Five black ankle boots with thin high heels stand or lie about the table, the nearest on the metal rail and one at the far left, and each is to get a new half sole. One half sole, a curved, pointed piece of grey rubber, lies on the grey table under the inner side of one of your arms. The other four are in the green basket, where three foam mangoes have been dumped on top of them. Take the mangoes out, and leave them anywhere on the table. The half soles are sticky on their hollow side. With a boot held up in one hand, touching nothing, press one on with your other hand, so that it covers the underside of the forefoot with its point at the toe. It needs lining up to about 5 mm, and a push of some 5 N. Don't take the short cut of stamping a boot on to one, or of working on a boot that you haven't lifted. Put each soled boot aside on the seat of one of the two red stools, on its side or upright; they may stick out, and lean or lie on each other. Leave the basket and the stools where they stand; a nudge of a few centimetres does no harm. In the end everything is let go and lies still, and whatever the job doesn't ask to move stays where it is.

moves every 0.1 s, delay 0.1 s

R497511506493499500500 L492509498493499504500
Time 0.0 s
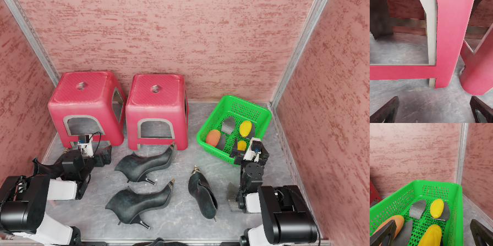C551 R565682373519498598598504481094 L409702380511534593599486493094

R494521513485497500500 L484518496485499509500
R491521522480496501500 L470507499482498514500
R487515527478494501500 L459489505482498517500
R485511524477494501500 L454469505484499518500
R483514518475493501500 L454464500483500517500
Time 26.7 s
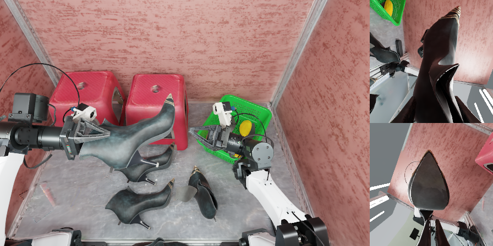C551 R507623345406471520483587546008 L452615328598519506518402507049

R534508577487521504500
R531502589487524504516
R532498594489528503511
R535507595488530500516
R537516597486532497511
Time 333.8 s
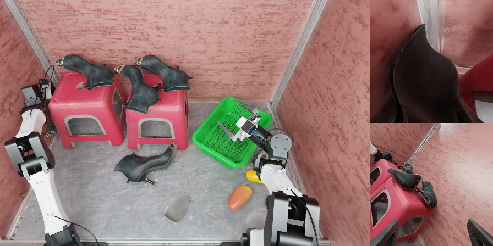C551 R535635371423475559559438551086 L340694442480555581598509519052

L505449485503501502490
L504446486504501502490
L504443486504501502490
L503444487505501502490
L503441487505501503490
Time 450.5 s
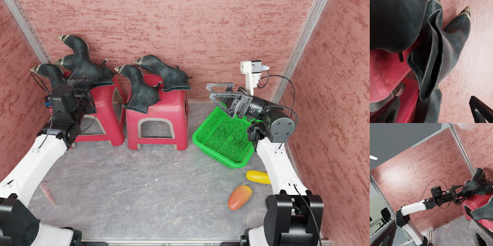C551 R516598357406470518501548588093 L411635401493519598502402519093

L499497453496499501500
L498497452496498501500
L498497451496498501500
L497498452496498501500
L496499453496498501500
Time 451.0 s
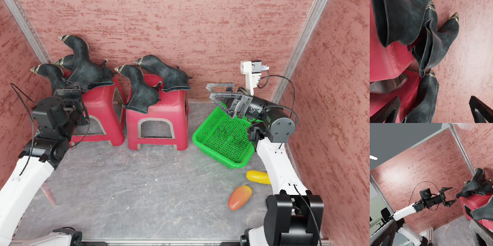C551 R516598357406470518501548588093 L411629383492518598503402518093

L497500459496499500500
L498501465497499500500
L499503475
L499504482498499500500
L498506489
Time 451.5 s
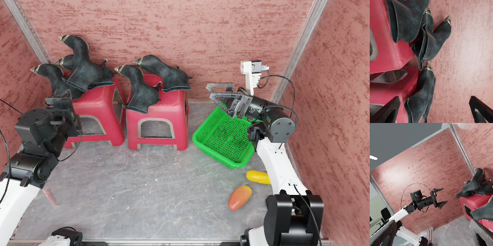C551 R516598357406470517501548588093 L411624369493517598503402517093

L498506492
L498507494
L499507495
L498506495
L498506495
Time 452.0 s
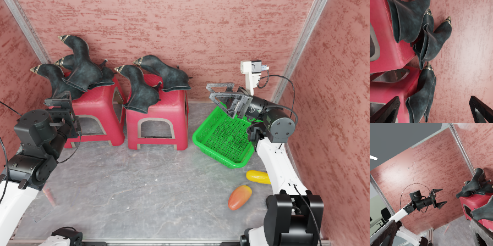C551 R516598357406470517501548588093 L411624369492517598503402518093

L499504495
L499503497
hold
hold
hold
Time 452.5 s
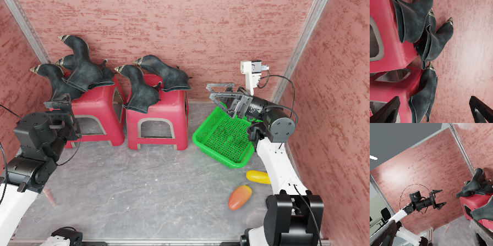C551 R516598357406470517501548588093 L411626367492519598503402519093

hold
hold
hold
hold
hold
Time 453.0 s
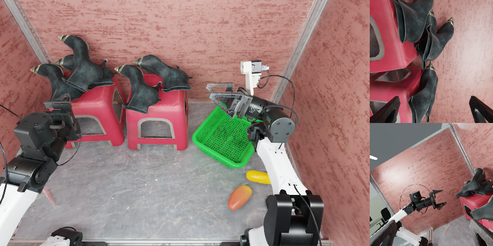C551 R516598357406470517501548588093 L411626367492519598503402519093

hold
hold
hold
hold
hold
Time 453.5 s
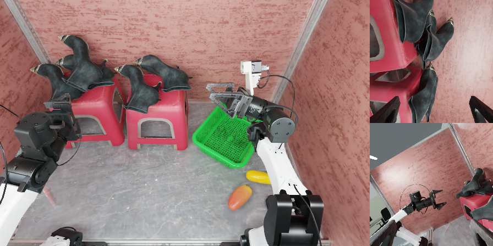C551 R516598357406470517501548588093 L411626367492519598503402519093

hold
hold
hold
hold
hold
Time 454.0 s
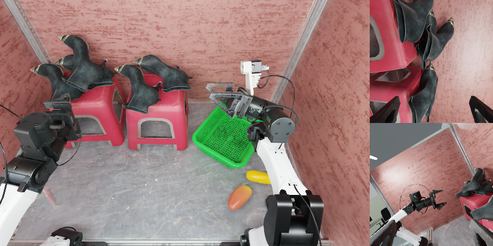C551 R516598357406470517501548588093 L411626367492519598503402519093

done
